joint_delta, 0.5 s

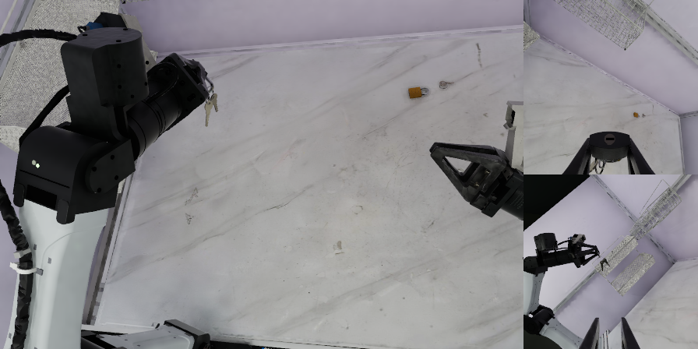R joints 14 77 25 79 -48 67, 287 -103 302, 40 87 30, 71 -9 -70, 19. L joints -16 78 109 -63 -10 -41, 350 231 418, 84 -6 -54, 24 -85 47, 32. Camera 1 2 848, 41 23 -88, 10 -97 -21

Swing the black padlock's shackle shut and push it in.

R499509486509496513501 L720474477637535949468
